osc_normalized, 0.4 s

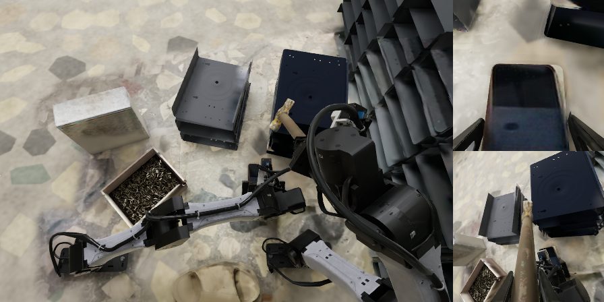R 201 -250 390, 78 8 -62, -22 -90 -39, 24. L 230 -212 15, 65 -4 -76, -4 -100 1, 91. Camera -27 -81 875, 40 -2 -91, -2 -100 1

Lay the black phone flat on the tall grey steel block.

[0.000, 0.000, 0.000, 0.000, 0.000, 0.000, 1.00, 0.001, 0.008, -0.033, -0.002, -0.010, -0.018, -0.99]
